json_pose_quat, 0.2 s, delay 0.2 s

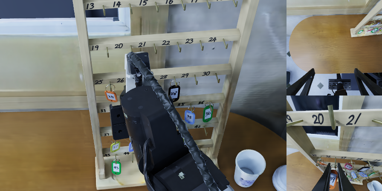R 465 18 369, 93 21 -31, 21 -98 -2, 18. L 272 278 321, 48 1 -88, 1 -100 -1, 93. Camera -4 4 949, 62 -1 -78, 0 -100 1
{"right": {"position": [0.465, 0.018, 0.369], "rotation": [0.071, -0.806, -0.080, -0.582], "gripper": 0.018}, "left": {"position": [0.272, 0.278, 0.321], "rotation": [0.005, -0.969, -0.001, -0.248], "gripper": 0.093}}

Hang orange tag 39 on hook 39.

{"right": {"position": [0.465, 0.016, 0.372], "rotation": [0.071, -0.805, -0.075, -0.584], "gripper": 0.014}}
